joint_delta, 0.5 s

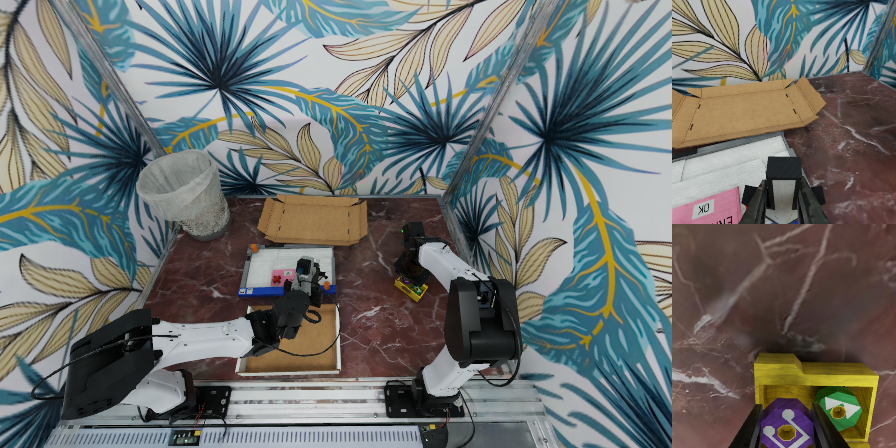R joints 1 98 64 -45 8 43, 337 -322 45, 17 -14 -97, -68 -73 -2, 34. L joints -63 92 41 32 -44 -14, 296 -10 160, 92 -29 -25, -30 -95 0, 20. Camera -38 -64 798, 62 -1 -78, -1 -100 1

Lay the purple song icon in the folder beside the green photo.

R504509495500500504495 L499500499494499499495
